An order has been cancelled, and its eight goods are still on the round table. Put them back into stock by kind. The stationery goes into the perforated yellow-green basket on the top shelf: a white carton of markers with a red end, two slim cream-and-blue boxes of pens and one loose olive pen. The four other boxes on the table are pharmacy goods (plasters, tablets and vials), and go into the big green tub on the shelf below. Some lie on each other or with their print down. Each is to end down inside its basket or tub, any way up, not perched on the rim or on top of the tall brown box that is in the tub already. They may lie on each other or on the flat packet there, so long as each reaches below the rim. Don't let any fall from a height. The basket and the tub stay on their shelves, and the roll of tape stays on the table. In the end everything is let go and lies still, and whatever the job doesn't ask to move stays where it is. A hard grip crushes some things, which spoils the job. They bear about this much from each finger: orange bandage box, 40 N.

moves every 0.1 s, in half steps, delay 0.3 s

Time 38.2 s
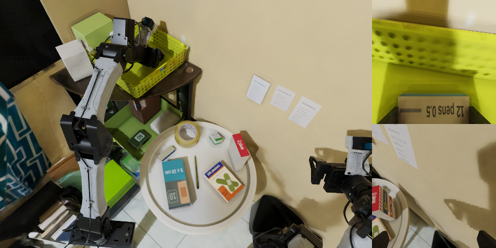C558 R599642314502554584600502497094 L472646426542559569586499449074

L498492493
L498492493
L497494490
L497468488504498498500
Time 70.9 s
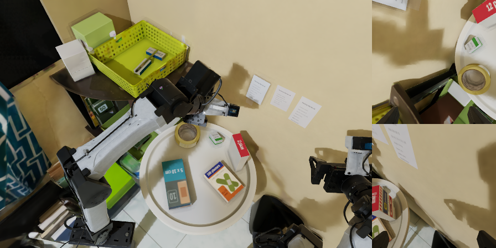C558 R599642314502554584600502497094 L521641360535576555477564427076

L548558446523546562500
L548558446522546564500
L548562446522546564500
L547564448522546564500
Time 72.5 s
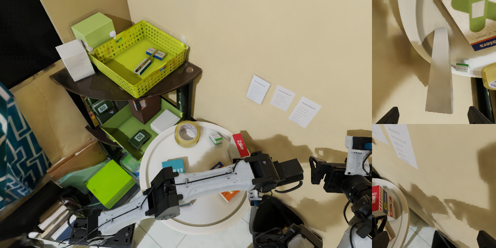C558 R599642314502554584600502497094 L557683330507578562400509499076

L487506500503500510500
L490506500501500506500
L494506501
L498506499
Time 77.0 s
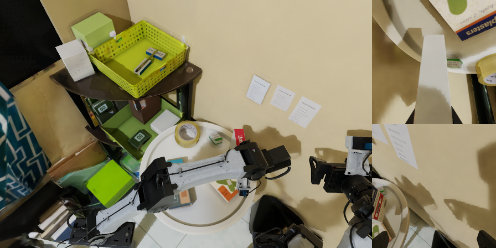C558 R599642314502554584600502497094 L550684338503579561400503501030

L500508503
L502508501
L491480508497492488490
L479452514496484475490
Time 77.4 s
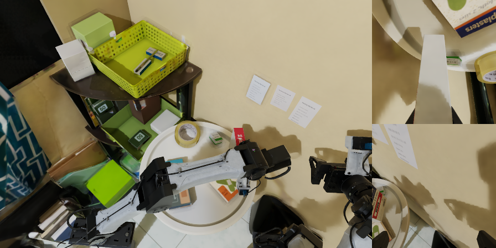C558 R599642314502554584600502497094 L550683338502579562400503500030

L467426520491472456490
L460396533488462439490
L457382540485454426490
L460386540484452421490
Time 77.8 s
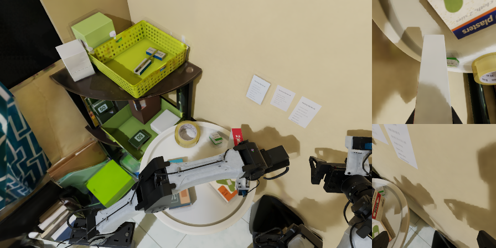C558 R599642314502554584600502497094 L547683338502579561400504497030

L459402534482454424490
L462410531481456426490
L463410532481458426490
L462408534484458425490
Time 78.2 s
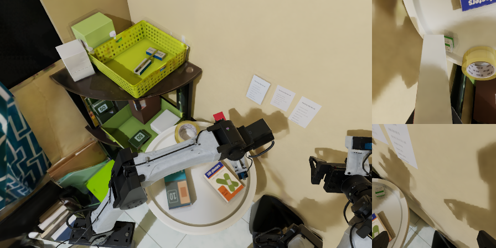C558 R599642314502554584600502497094 L537665345511579560410533473030

L460402533485458424490
L462398534486460422490
L465392534487460420490
L465390536487460420490
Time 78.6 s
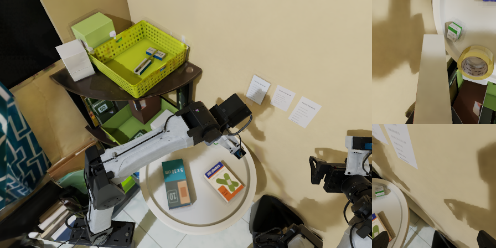C558 R599642314502554584600502497094 L527652352521578559433555450030

L465390536489462422490
L465386536490462420490
L465378536493462420490
L464370535495462416490
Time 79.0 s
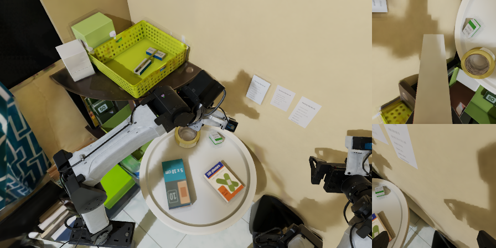C558 R599642314502554584600502497094 L515639358529574561467567434030

L464376541494462418490
L465386544493464420490
L464388545493464420490
L462390544496466419490
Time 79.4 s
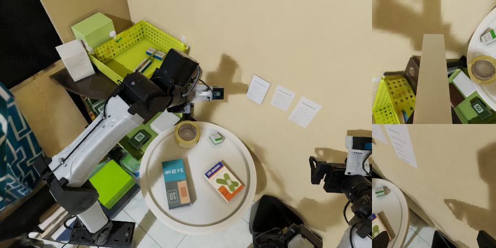C558 R599642314502554584600502497094 L506628364533568565501569427030

L457392548496468419490
L452396551498468419490
L446400559498468419490
L445412566498470419490
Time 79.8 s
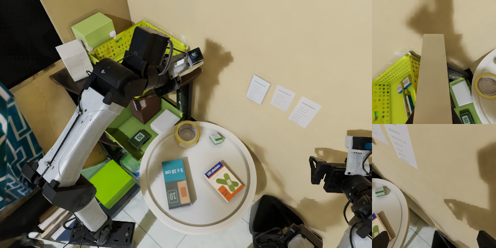C558 R599642314502554584600502497094 L493613373537558572545557431030

L442422577500470420490
L442434584499472422490
L442454597500476433490
L439464604503480442490
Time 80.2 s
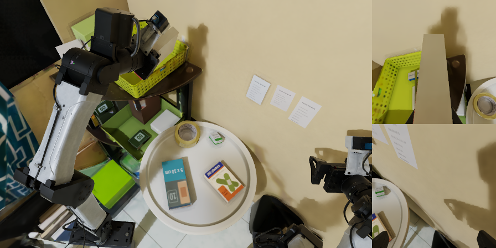C558 R599642314502554584600502497094 L480604379535551579573537443030

L446492615504490461490
L453514620505500474490
L464538628506506485490
L469552634506510492490
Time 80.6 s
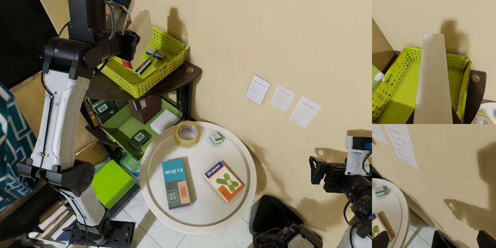C558 R599642314502554584600502497094 L462603394529547583593508463030

L480550610508512496490
L488544583511512498490
L499536544508514499490
L509522532511514498490
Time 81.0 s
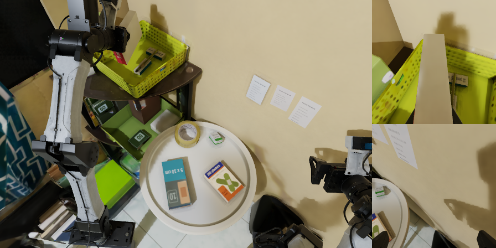C558 R599642314502554584600502497094 L452614409526552582595500470030

L513494522517514498490
L514478521520514497490
L514486518517514498490
L513496520514512498490
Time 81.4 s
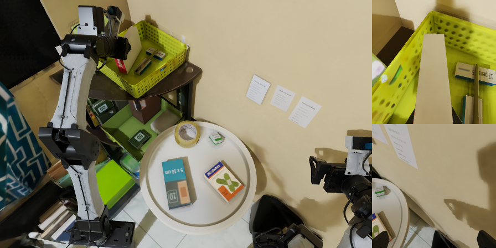C558 R599642314502554584600502497094 L448633418525561575596497471030

L513496520512512497490
L512496521511512498490
L512496521510512497490
L512496521510512497490
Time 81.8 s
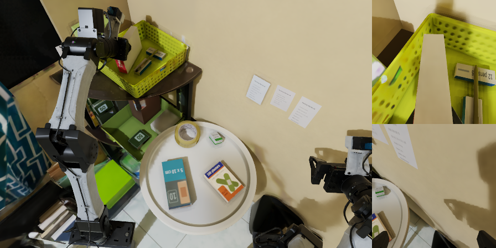C558 R599642314502554584600502497094 L449632418525559577595498470030

L512498521510512497490
L513496522510512497490
L512498521510510497490
L510496520508508499490
L508498516507506498490
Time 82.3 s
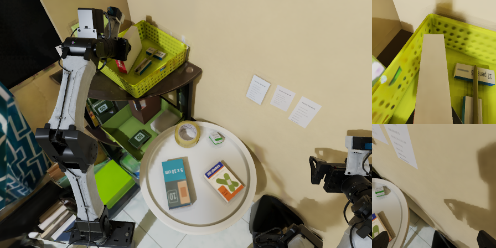C558 R599642314502554584600502497094 L449632418526559577595498469030

L504498511
L501500506
hold
hold
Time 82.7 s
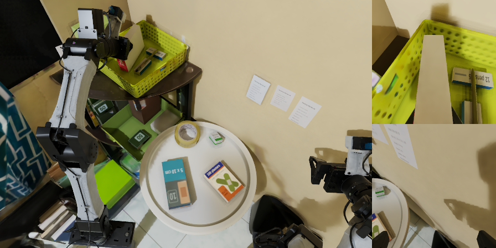C558 R599642314502554584600502497094 L450632420530556577594499465030

hold
hold
L500500497499498502534
L500500497499498502534
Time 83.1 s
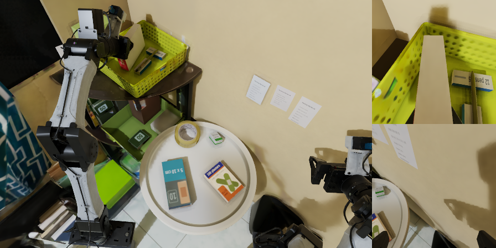C558 R599642314502554584600502497094 L451632421531555578593498464030

L498504496497498500522
L498508493
L498508493
L498508493
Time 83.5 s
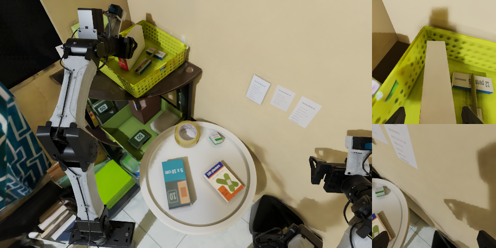C558 R599642314502554584600502497094 L451631421531553579593499464063

L498476486500498500500
L498446479506498499500
L498416463510500497500
L496402452514500495500
L494406418512502494500
L489406384512502494500
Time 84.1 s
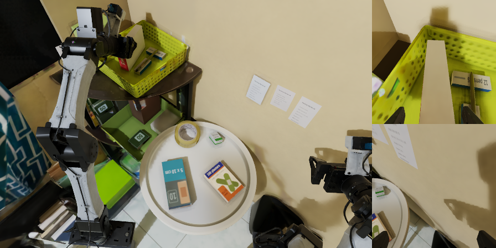C558 R599642314502554584600502497094 L450628420530553579594499465063

L494404361514506495500
L504402355517510498500
L528434373513522502532
L546470389508532509532
